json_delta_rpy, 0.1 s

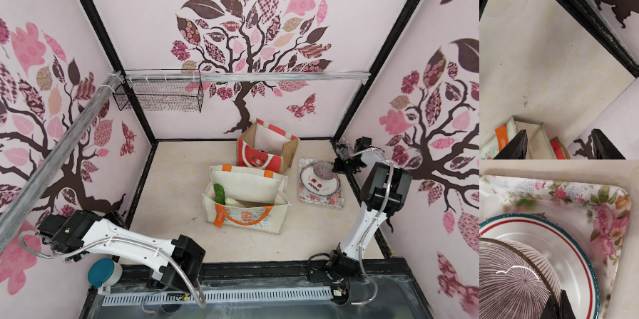R 443 -443 81, 36 18 -92, -6 -98 -21, 5. L 113 439 237, 48 8 -87, 70 56 44, 53. Camera -131 68 878, 64 -2 -77, -3 -100 1

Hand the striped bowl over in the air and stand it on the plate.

{"right": {"position": {"x": -0.8, "y": 0.8, "z": -1.8}, "rotation": {"roll": -0.1, "pitch": 0.2, "yaw": 0.0}, "grip": 0.00}, "left": {"position": {"x": -13.8, "y": 10.6, "z": -8.8}, "rotation": {"roll": -2.3, "pitch": 0.2, "yaw": 5.8}}}
